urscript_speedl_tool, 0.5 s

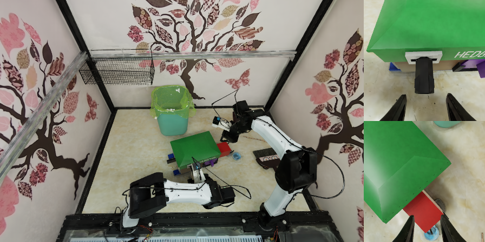R 210 722 493, -42 89 18, 41 1 91, 36. L 58 795 307, -21 63 75, 96 0 27, 54. Camera 889, -1 76 64, 100 1 0

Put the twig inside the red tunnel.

speedl(in_tool([-0.091, 0.072, -0.031, -0.02, -0.08, 0.04]), a=5) # right
rq_move(156) # right
speedl(in_tool([0.017, -0.036, -0.040, -0.19, -0.08, 0.21]), a=5) # left
rq_move(105) # left
